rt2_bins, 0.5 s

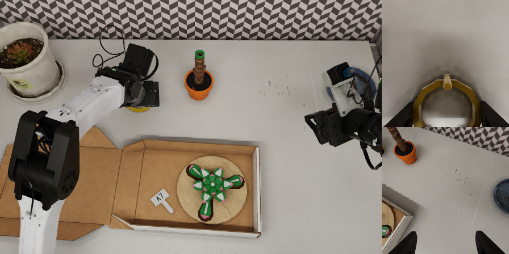R 370 -283 199, 63 30 -72, 42 -91 -1, 68. L 524 147 14, 44 2 -90, 5 -100 0, 76. Camera -1 -5 851, 46 1 -89, 1 -100 0

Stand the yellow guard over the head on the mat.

0 117 149 131 167 127 127 52 130 128 159 128 129 128 92
